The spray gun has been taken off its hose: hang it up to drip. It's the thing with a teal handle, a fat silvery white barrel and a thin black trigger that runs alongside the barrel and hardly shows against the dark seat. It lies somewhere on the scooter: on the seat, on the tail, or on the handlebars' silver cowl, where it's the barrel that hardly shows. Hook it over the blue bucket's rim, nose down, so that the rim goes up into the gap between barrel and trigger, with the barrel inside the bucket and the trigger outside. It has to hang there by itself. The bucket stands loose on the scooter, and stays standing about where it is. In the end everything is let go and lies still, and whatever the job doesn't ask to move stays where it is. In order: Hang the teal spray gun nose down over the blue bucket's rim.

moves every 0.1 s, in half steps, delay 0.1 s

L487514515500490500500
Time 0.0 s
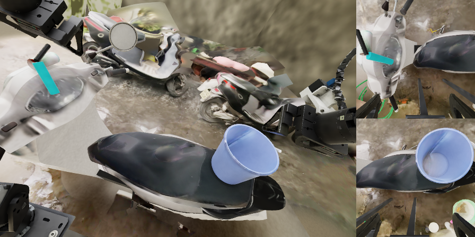C545 R581548302509587548597502477093 L445547330509588547598501479093

L472526529500482503500
L465536535500466503500
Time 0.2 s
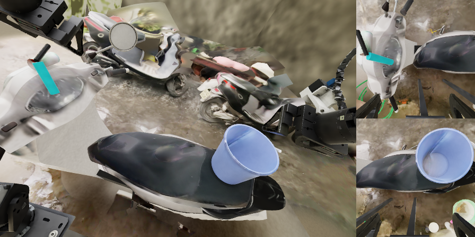C545 R581548302509587548597502477093 L444548331509588547598501480093

L465538538498456504500
L466534537501448504489
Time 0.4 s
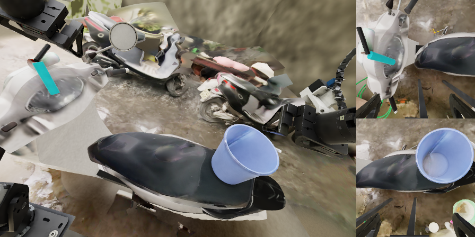C545 R581548302509587548597502477093 L442552334504588547599501489093

L466532537503444506489
L468534533503442506488
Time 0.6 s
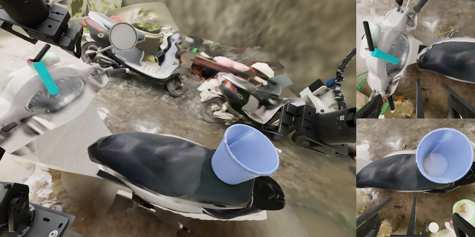C545 R581548302509587548597502477093 L440554336498589546600503500083

L466536531501440507493
L465536530501438507489
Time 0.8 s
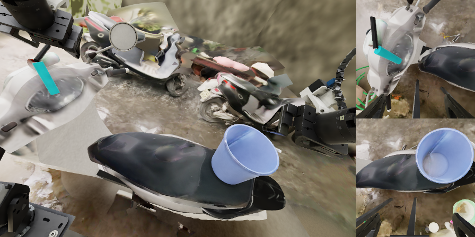C545 R581548302509587548597502477093 L438557339491589545599504513077

L465538530501438507493
L465538527502438509490
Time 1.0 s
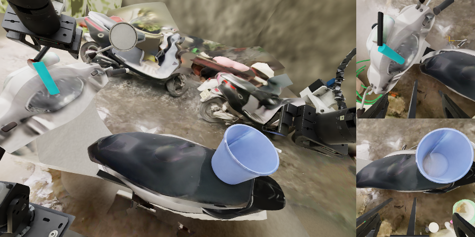C545 R581548302509587548597502477093 L437560341484589543596505526070

L464538523502438509493
L464538520502438509489
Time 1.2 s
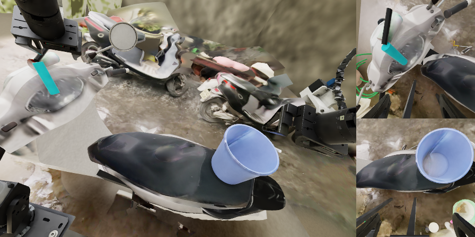C545 R581548302509587548597502477093 L435563343477589540592506539064

L465540518501438510493
L465540516501440510490
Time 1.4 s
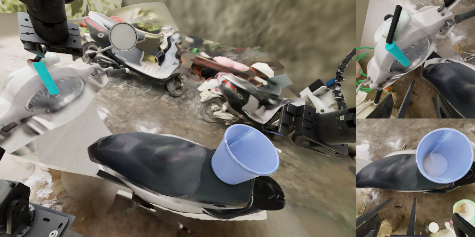C545 R581548302509587548597502477093 L433566345471588537586507551058

L467540514501440510493
L466536513502440511492
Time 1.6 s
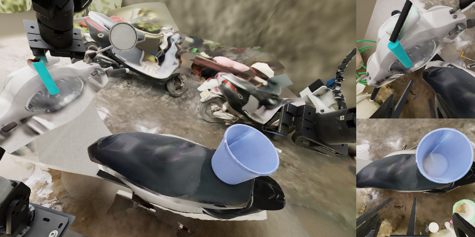C545 R581548302509587548597502477093 L432571347465589531578509562052

L464532511502440511495
L466528510502440511500
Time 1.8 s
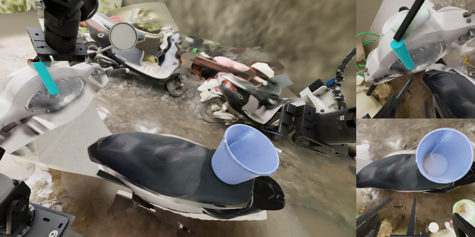C545 R581548302509587548597502477093 L430575348460588526569510572048

L466524504502442511500
L470514497502456511500
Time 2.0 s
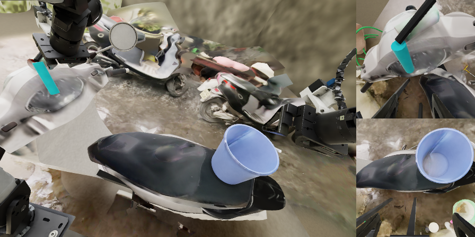C545 R581548302509587548597502477093 L429578351457587521559510580047

L471512492500466511500
L474510489498474510500
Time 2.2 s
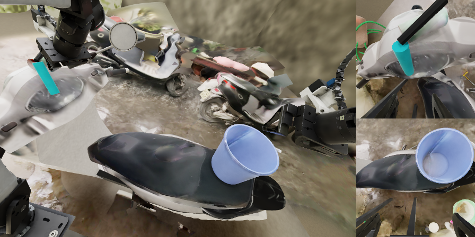C545 R581548302509587548597502477093 L428579351454587519552509585047

L472510490495478510500
L472512490495480510500
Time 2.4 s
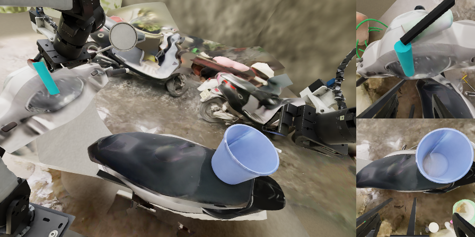C545 R581548302509587548597502477093 L427581351453587517549509587047

L473510492495482510500
L473510492495484510500
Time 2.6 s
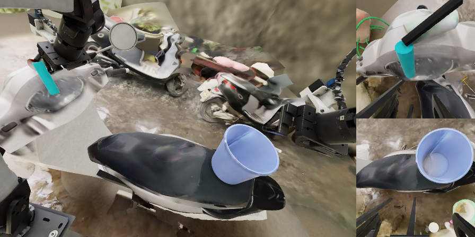C545 R581548302509587548597502477093 L426582351453587515546509589047

L473510492495484510500
L475510493495486510500
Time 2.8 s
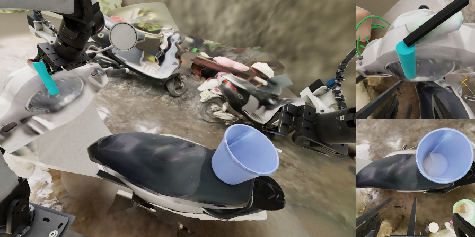C545 R581548302509587548597502477093 L426583352452587514543509590047

L478506493495490510500
L482500492495492510500
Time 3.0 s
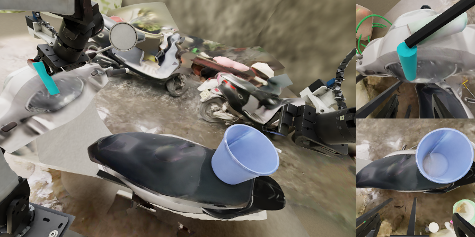C545 R581548302509587548597502477093 L425584352452587513542510590047

L483498491494494508500
L482498489494494508500
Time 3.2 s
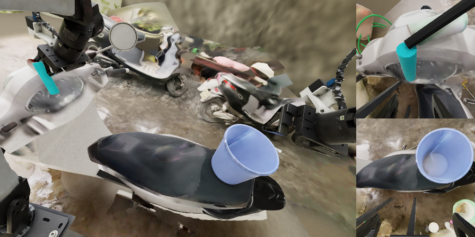C545 R581548302509587548597502477093 L425584352451586513541509591047

L483498491494494508500
L485498490494496508500
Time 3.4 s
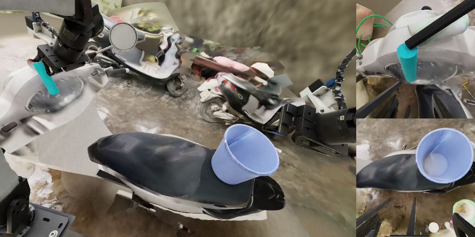C545 R581548302509587548597502477093 L424584352450586512540510591047

L490496490496498504500
L495496491
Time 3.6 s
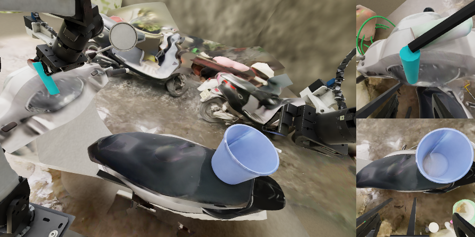C545 R581548302509587548597502477093 L423584351449585511539512591047

L497498494
L499498499
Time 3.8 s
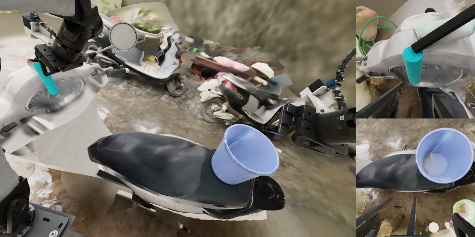C545 R581548302509587548597502477093 L423584351448585510539513591047

hold
hold
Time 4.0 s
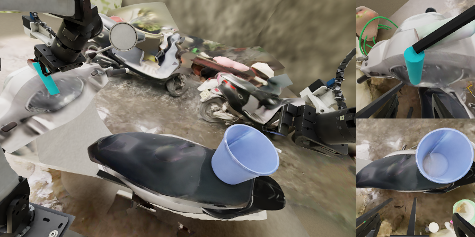C545 R581548302509587548597502477093 L422584350448585509539513591047

hold
L489518502
L479534503501502501500
L476544503
